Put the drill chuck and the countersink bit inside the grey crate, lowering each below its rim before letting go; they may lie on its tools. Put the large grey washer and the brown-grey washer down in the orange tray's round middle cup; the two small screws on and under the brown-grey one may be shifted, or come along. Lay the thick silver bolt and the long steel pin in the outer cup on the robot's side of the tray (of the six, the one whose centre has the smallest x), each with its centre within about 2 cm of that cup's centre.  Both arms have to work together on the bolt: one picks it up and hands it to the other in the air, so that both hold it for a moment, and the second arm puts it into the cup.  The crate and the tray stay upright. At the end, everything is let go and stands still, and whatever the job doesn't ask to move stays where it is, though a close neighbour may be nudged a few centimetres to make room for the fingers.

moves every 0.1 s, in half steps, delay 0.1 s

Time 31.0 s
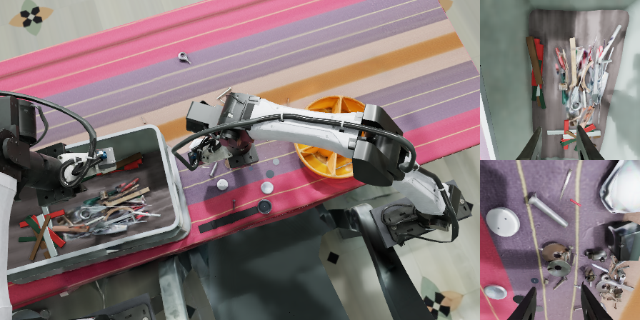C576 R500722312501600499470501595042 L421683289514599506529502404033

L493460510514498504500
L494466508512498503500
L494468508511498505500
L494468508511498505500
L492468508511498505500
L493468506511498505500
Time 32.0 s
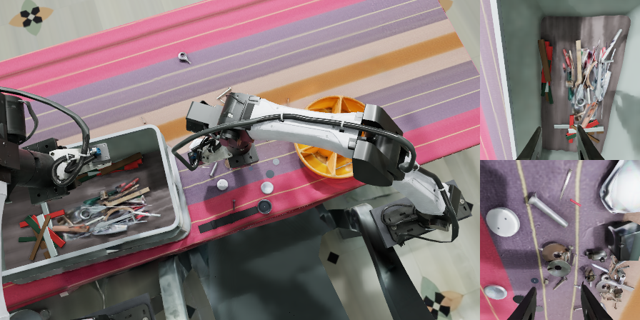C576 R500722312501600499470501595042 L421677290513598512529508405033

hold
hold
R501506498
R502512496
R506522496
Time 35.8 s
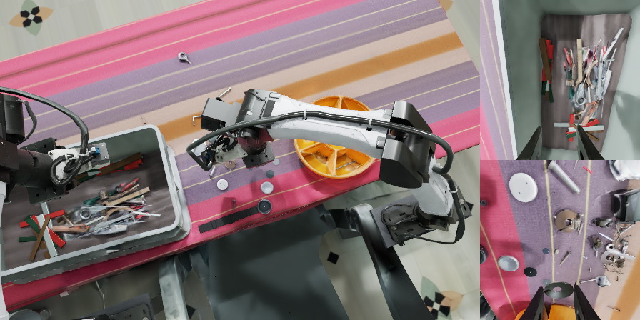C576 R511713311500600501469499595028 L420677290513598512529508405033

R649444543502492505500
R644448541502488505500
R635448541503486508500
R630452541503486508500
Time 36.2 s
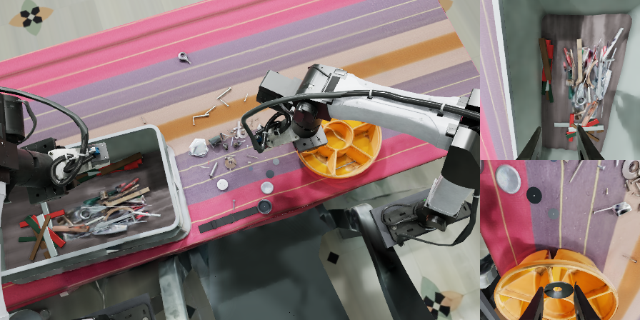C576 R538707317504600498469503595028 L420677290513598512529508405033

R606470533503486508500
R581488524505486509500
R546514514504486506500
R519530512506490507500
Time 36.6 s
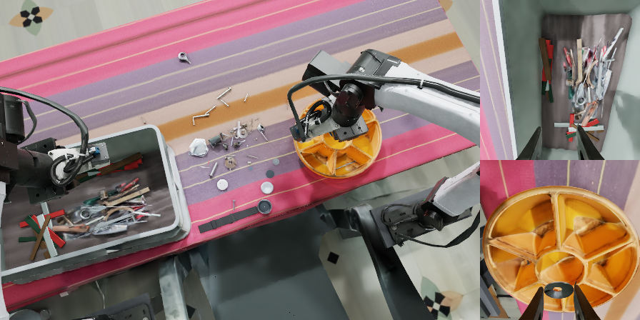C576 R556706322504600497466504594028 L420677290513598512529508405033

R504534511506494507500
R503532508504496506500
R502530510504498506500
R500532509
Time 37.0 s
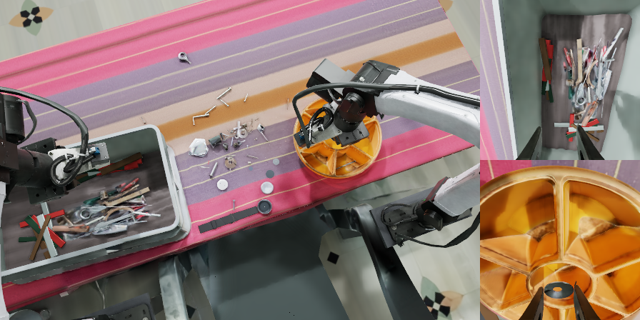C576 R557714322502600498462502593028 L420677290513598512529508405033

R500530509
R500526509
R499512508
R498502510
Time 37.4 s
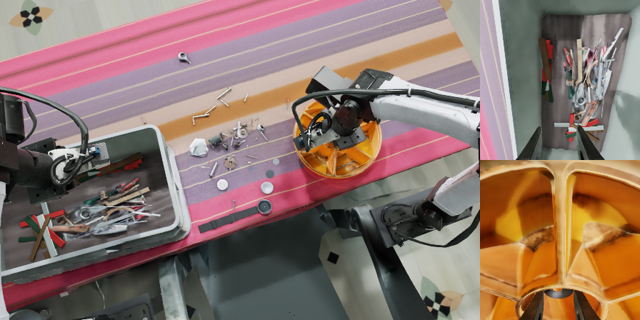C576 R558721322502600498462502592028 L420677290513598512529508405033

R497494512503502503514
R497494512503502503506
R497492512
R498492510
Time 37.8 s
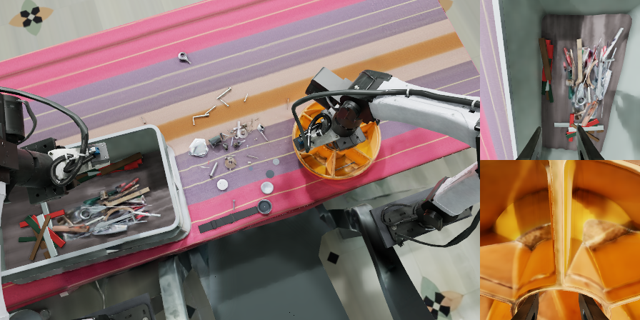C576 R558721322502600499462502592034 L420677290513598512529508405033

R496494509
R494494508
R495494507
R496494505
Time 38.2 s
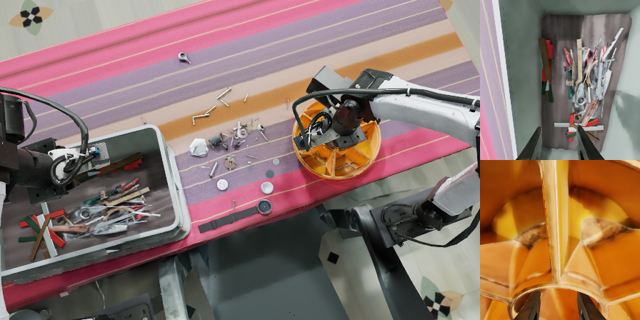C576 R558721322501600499463502593034 L420677290513598512529508405033

R496494505
R494472504
R496450505
R489422506
R484402506504500506500
R462410501508514508500
R443426495508530508500
